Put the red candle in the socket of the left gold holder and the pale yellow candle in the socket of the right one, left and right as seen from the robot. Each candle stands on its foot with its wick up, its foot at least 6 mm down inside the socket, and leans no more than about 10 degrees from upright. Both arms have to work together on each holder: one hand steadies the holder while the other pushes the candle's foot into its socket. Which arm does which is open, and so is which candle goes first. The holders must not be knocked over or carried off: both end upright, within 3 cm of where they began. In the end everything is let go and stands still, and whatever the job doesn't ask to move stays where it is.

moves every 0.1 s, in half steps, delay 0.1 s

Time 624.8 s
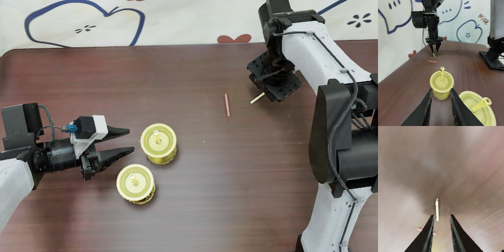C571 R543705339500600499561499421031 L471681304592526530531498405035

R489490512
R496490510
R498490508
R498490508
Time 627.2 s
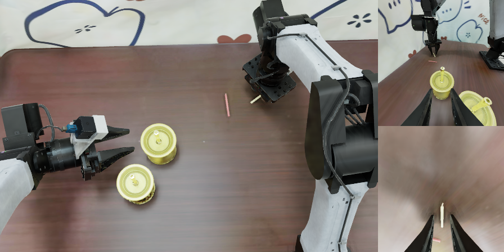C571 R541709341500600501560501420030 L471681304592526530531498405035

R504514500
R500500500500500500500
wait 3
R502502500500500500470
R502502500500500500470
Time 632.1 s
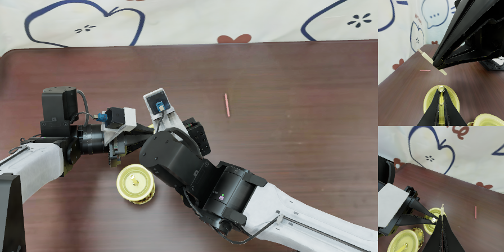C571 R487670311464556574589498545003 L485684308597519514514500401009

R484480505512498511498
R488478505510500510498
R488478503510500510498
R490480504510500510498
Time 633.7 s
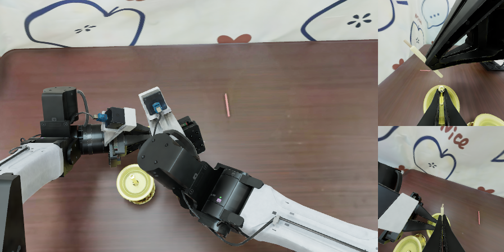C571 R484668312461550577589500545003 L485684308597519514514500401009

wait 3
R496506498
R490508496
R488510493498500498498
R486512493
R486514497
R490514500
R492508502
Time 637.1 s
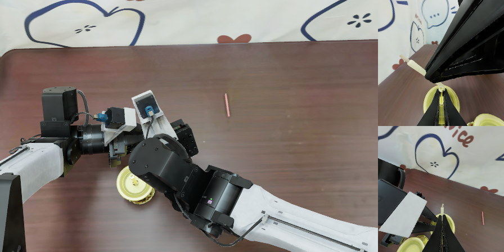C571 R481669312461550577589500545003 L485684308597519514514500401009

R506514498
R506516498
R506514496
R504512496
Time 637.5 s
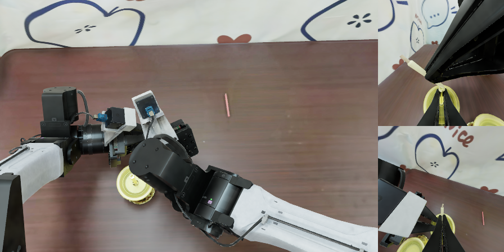C571 R482670312461550577589500545003 L485684308597519514514500401009

R502508498
hold
R500504500
R500504500
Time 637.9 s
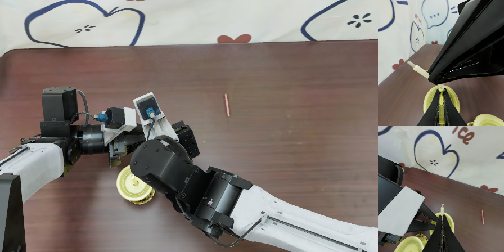C571 R482671311461551577589500545003 L485684308597519514514500401009

R500504500
R500504500
R500504500
R500504500
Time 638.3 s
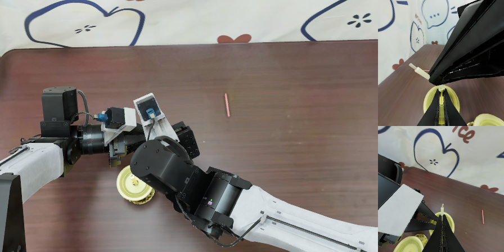C571 R482671311461551577589500545003 L485684308597519514514500401009

R500506500
R500508500
R500510498
R500510498
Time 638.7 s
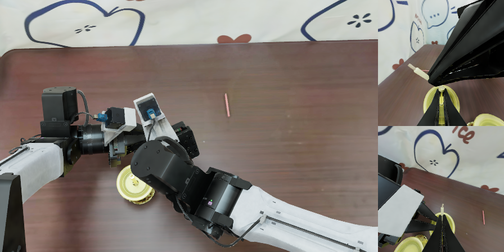C571 R482672311461550577589500545003 L485684308597519514514500401009

R500510498
R502510498
R502510498
R502510498
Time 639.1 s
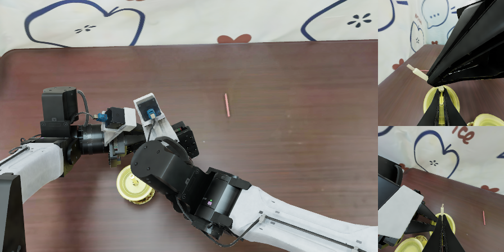C571 R482672312461550577589500545003 L485684308597519514514500401009

R502510498
R502510498
R502508496
R502508496
R502508496
R502508498
R502508498
R502508496
R500508496
R500506496
R502506498
R502506498
R502506498
R502506498
R502506498
R502506498
R502506498
R502506498
R502506498
R502506498
R502506498
R500504500
R500504502
R498504504
R496504504
R496502502
R496502502
R494500502
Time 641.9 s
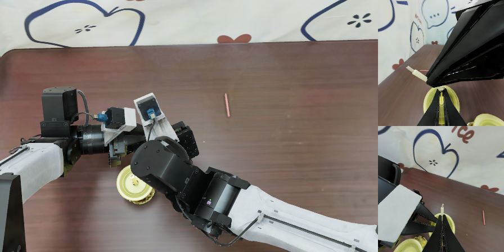C571 R482672312462550577590500545003 L485684308597519514514500401009

R494500500
R494500500
R494500500
R494500502
R496500502
R498500498512498507498
R502502496525498513498
R504502494537498518498
R504500494543500518498
R506502494543502518498
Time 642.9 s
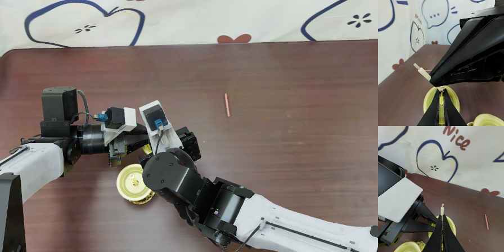C571 R483672311457537582589502546003 L485684308597519514514499401009

R506504492543502518498
R506504492541502518498
R508502490541502516498
R506502492534502512498
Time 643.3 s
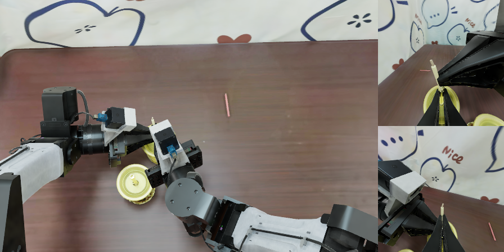C571 R483673310454513588589502546003 L485684308597519514514499401009

R506498496522502507498
R504504498510502498498
R504504498504502494498
R504506500500502494498
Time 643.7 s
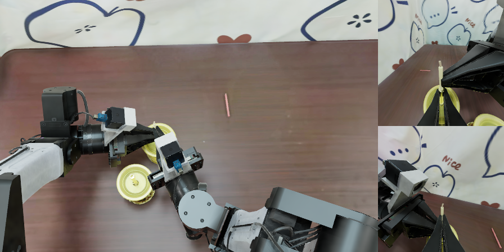C571 R484673309454501589589502546003 L485684308597519514514499401009

R504506500
R504506500
R504506500
R504506500
R504506500500502496531 L500500500500500500526
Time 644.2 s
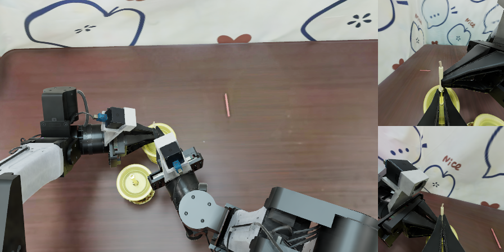C571 R484673309454501589589501546003 L485684308597519514514500401009

R504506500500502496531 L500500500500500500526
R504502500500502496523 L500492502502502498516
R496472504506502510500 L502472506510504494500
R494470504506502510500 L502470506510504494500
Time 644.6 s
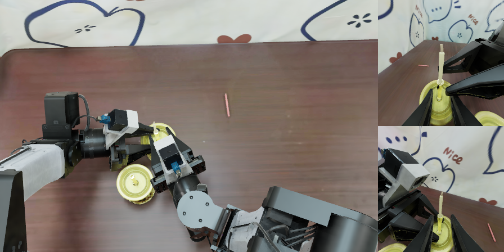C571 R485678308454507589589496546033 L484688307596523515516494402033

R494472504506502510500 L502470506510504494500
R494472504506502510500 L502472506510504494500
R503462476504494510500 L484468503510496494500
R514454449504486508500 L466468500508490494500
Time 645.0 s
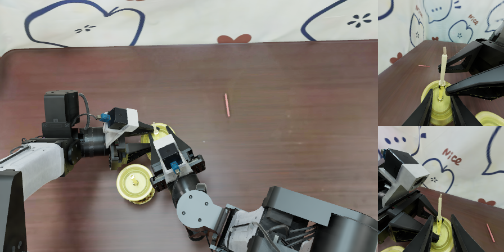C571 R485677309455506589589496545033 L484687308596523515516495401033

R516462451502486506500 L470476499506490496500
R542492462494488492500 L450492492500480498500
R563524475485492475500 L439502485494474500500
R559534481485492473500 L447504488494476502500
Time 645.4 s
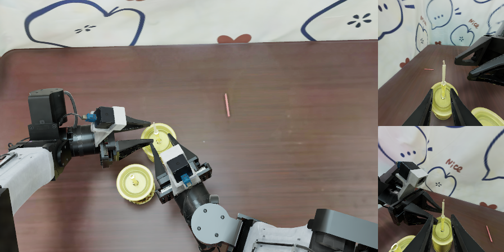C571 R488670302448504585585498552033 L479682308596519521522500402033

R558550499477498469500 L443494485496474502500
R559584517468504456500 L441496475494472504500
R549580514472506463500 L451504476492476504500
R543572516467506466500 L451500470492476504500
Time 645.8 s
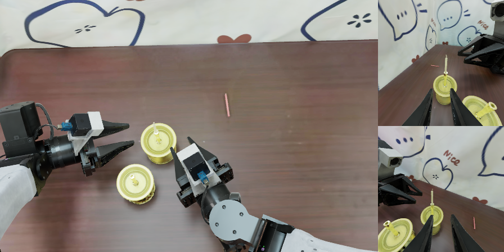C571 R497673302449517584584491553033 L470678306592519534535501406033

R537570522463506466500 L452500460490474506500
R541560532457512468500 L445498443488466507500
R538552534455514472500 L447498436488464509500
R535554528453514474500 L459510430484464509500
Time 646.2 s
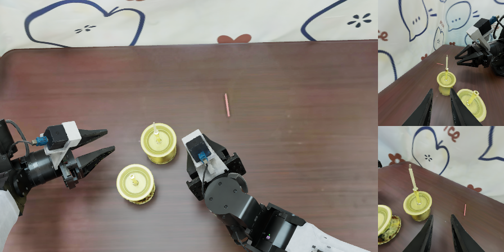C571 R503681306458539582585484551033 L462673301586520547548503412033

R537560526449514474500 L465522428480464507500
R539560524447516476500 L473534425476464507500
R539554524447518480500 L479538425476464505500
R537546524447520486500 L489544425476464505500
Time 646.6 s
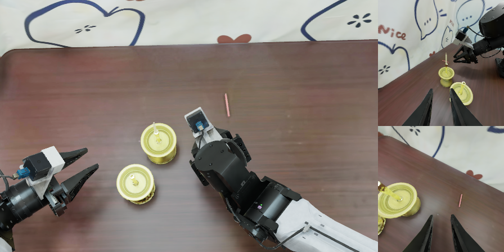C571 R508688312472562573586483547033 L456670291574523563563506423033

R535542522447522488500 L497550426474464503500
R535536522446524490500 L515554437474480501500
R533530522446524492500 L528558449474496499500
R535526526446526494500 L536558468476516497500
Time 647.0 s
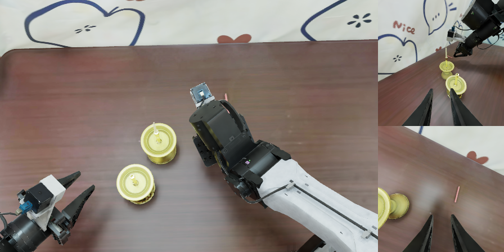C571 R513692318485580557590487542033 L455672282563527573574507434033

R535522526446528494500 L535550484482526501500
R531516531446528496500 L534542494486532501500
R528512535446528496500 L530540501490532506500
R530514539446530498500 L514534505496518508500
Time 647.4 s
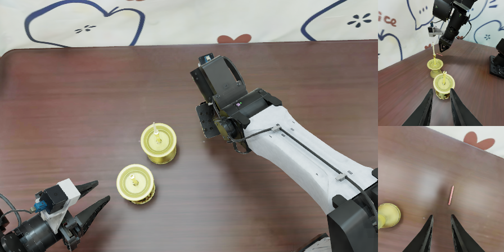C571 R516693327494592538595493532033 L462676279574529561564499423033

R530516535448530500500 L502528506498508510500
R527520515456524498500 L492522504498500510500
R524532495464518498500 L492522502494498508500
R519538485472514499500 L494522500494498506500
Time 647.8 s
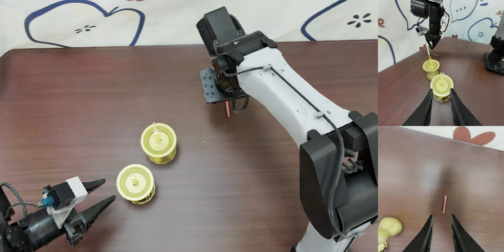C571 R519694337497598521598499521033 L463677280578530556558501418033

R517540487478512499500 L494522500494498506500
R516538497482512499500 L496518498494498504500
R514530503488512499500 L498516498
R512526507490510500500 L498510498
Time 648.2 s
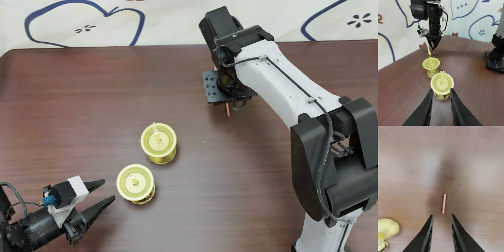C571 R520699335498599511598500518033 L463679280577532555558501419033

R510524504490510500500 L500506498
R510524506490510500500
R512526505490510500500
R512522501492508500500
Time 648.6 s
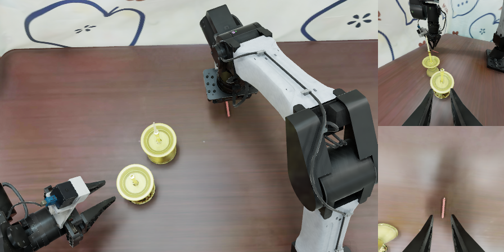C571 R520701337498600509599501516033 L463680279577533555558500419033

R512516497492508500500
R510512496494508500500
R510512496494506498500
R510512496494506498500
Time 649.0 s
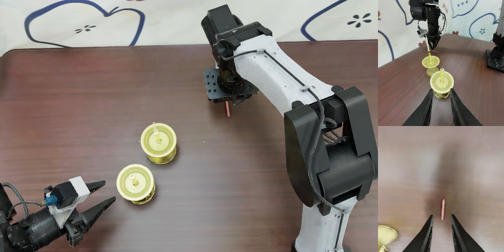C571 R521702337498600508599501515033 L463680279577533555558500419033

R510512498494506498500
R508510496496506498500
R506506498
hold
hold
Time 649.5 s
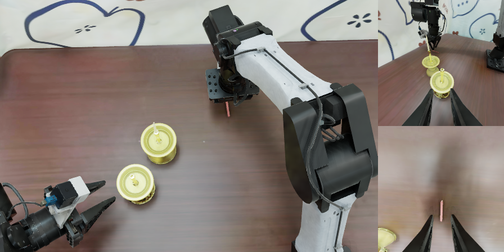C571 R522704337498600506599501513033 L463680279577534555558500419033

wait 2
R502506498498502500500
R504512496
R504512496
R504516494500504502500
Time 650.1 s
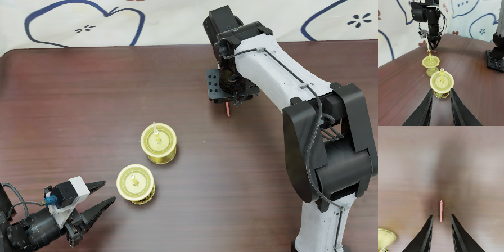C571 R522704337499600506599501512033 L463680279577534555559499419033

R504520492500506502500
R502520492
R500518498
R498518502
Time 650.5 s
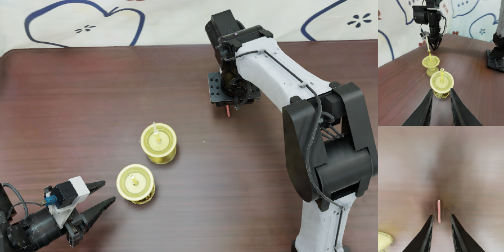C571 R523706335499600504600500509033 L463680279577534555559499419033

R498518502
R500520502
R500524500
R500522500
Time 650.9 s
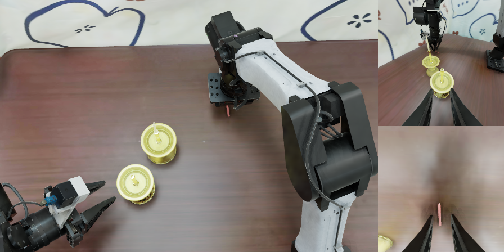C571 R523707336499600506600501509033 L463680279577534555559499419033

R500524498
R500524500
R500520498
R500518498
